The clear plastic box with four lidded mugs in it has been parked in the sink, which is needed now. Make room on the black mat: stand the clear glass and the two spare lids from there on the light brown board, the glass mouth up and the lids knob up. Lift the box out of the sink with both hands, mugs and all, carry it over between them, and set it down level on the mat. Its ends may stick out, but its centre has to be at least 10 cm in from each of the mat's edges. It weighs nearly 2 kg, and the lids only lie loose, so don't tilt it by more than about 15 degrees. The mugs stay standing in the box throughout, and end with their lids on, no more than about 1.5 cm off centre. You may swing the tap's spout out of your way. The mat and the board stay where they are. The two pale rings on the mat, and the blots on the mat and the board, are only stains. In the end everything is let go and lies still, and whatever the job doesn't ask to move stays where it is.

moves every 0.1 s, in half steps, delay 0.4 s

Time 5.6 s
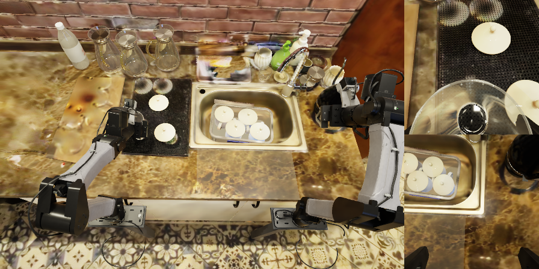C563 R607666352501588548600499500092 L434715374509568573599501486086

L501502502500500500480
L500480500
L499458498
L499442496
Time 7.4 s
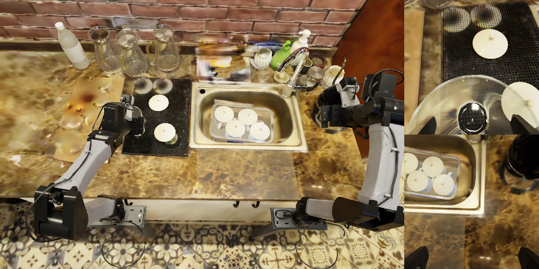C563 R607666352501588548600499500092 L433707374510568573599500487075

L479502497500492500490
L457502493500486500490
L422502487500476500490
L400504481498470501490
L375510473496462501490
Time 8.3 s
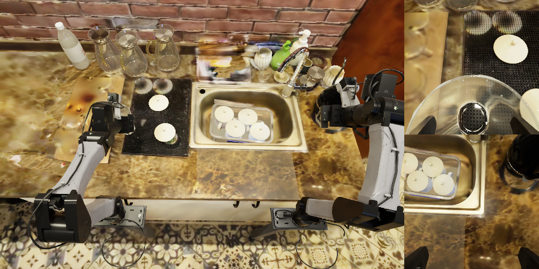C563 R607666352501588548600499500092 L420704373500566575600500500075

L364522472493460498490
L389520486495464497490
L404508496500466500490
L426514503504474501490
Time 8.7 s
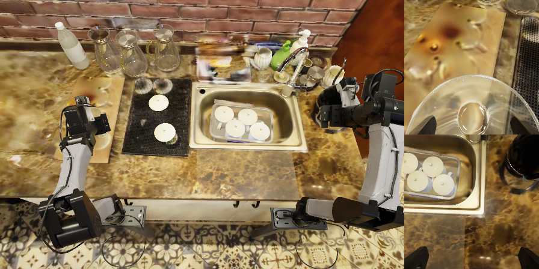C563 R607666352501588548600499500092 L389704367475566570594501533075

L436524507505480503490
L456542507505486503490
L475558509505490503490
L491558506502492501490
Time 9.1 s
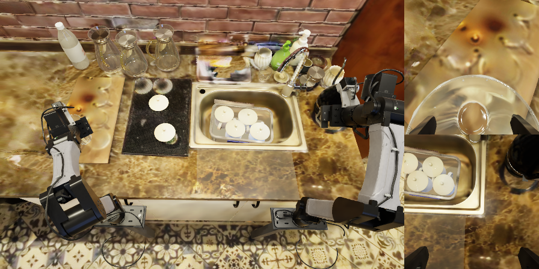C563 R607666352501588548600499500092 L374708363465570562588500548075

L497554503500494500490
L495534503502492501490
L492522502502492501490
L494522500502492501490
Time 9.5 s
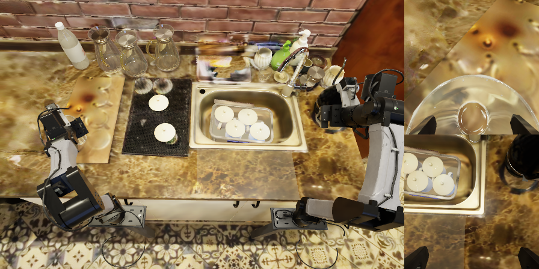C563 R607666352501588548600499500092 L369713364462569562586500551075

L495524497500492500490
L497526497498492499517
L497526497498494499517
L497524497498494499514
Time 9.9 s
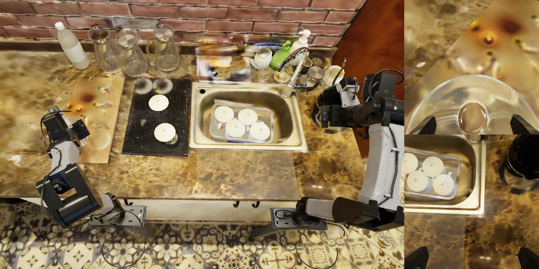C563 R607666352501588548600499500092 L369714364462568563586500552075

L504528491493496496500
L507528488490498494500
L506520490493500496500
L506514490495500497500
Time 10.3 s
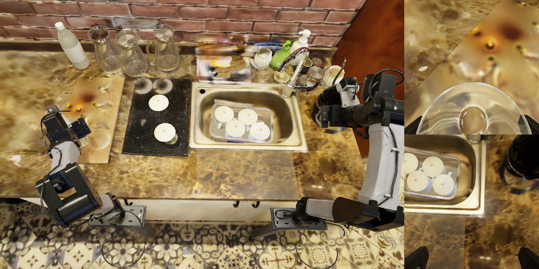C563 R607666352501588548600499500092 L367714365459565564584500554091

L506514492495500497500
L505508495
L503504497
L503504497
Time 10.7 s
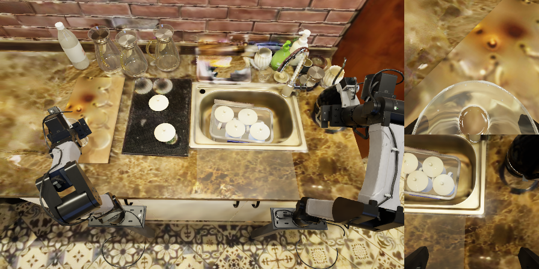C563 R607666352501588548600499500092 L368716365459566563584500555091

hold
hold
hold
hold
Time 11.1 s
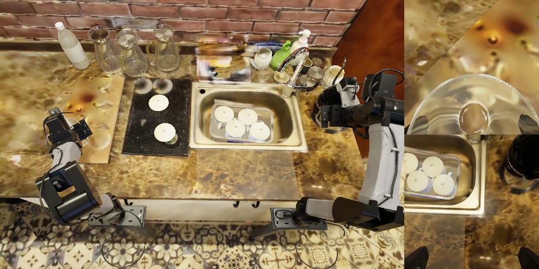C563 R607666352501588548600499500092 L368717364459567562584500555091

hold
L504480493
L510464483
L520430468
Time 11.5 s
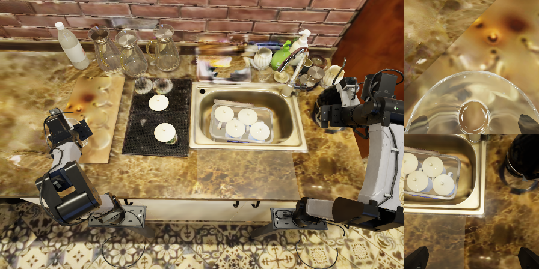C563 R607666352501588548600499500092 L368717364460568561584500555091

L527396460
L538374465505500503500
L549370475
L575394511
L593416540
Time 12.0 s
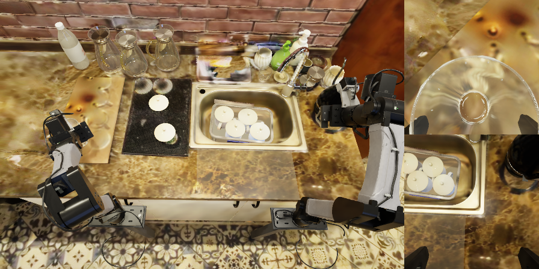C563 R607666352501588548600499500092 L371713359461570560584500555091

L596440557498494499500
L580452562498488499500
L559468553494496500494
L551470551492508500494
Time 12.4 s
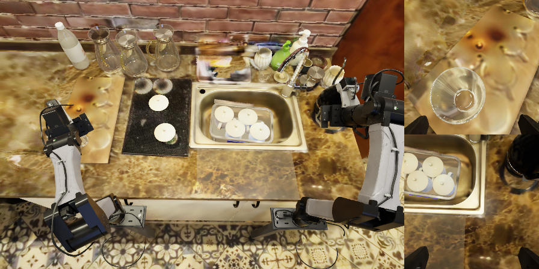C563 R607666352501588548600499500092 L384694362463567564587500550091

L555474554489524499486
L568476563487538499490
L588482574485550498485
L599488577482558496490
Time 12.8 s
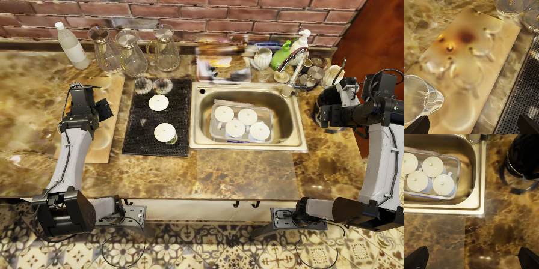C563 R607666352501588548600499500092 L398691372466570563589501546087

L605490578480562495485
L607490577480564495490
L604494572480566495485
L602502564480566493490
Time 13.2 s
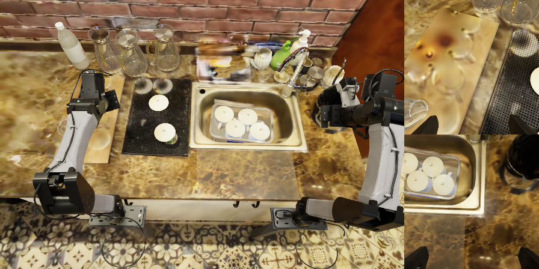C563 R607666352501588548600499500092 L408689383476575562595504532069

L593518554480558495490
L589532547482552494495
L586554544488536495500
L582570545493524496500
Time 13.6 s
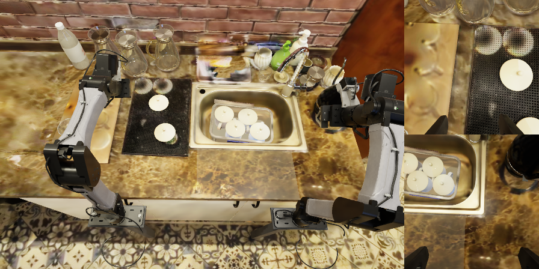C563 R607666352501588548600499500092 L425689399497582558600504500047

L575582549499514496500
L567586559505510495500
L555584558507504494500
L545582554507500494500
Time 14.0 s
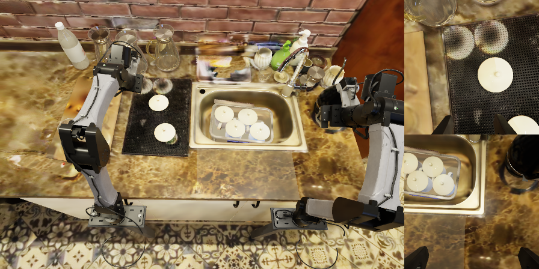C563 R607666352501588548600499500092 L436696406507586550599502483042

L535564547507500496500
L527548540509498496500
L514524529508498498500
L506512521508498498500
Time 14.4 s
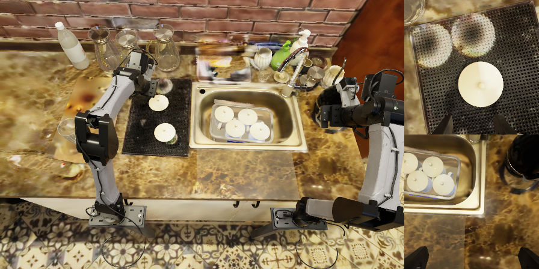C563 R607666352501588548600499500092 L447712412510588547597501477042

L502506516
L501506512
L500508508
L500508508
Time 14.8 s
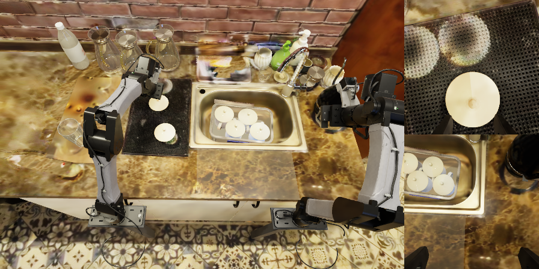C563 R607666352501588548600499500092 L450718415511587548597500477042

L500508506
L499506504
L499506502
L498504501
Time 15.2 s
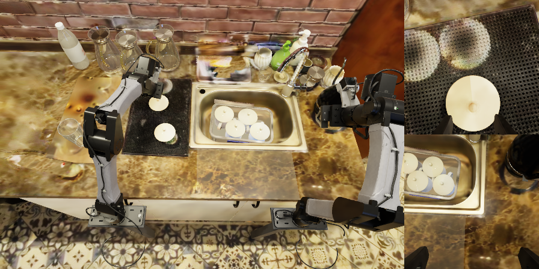C563 R607666352501588548600499500092 L450718416512586550597500477042

hold
hold
hold
L498516499
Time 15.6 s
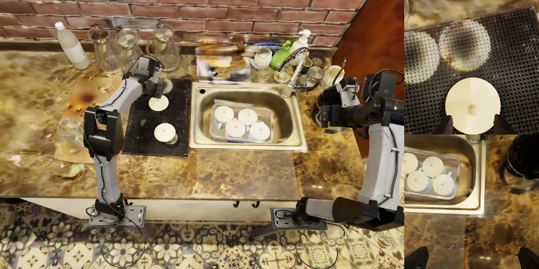C563 R607666352501588548600499500092 L451718417512585551597500477042

L498530499
L499548498
L501554502
L502552506
L502546508
L503528510
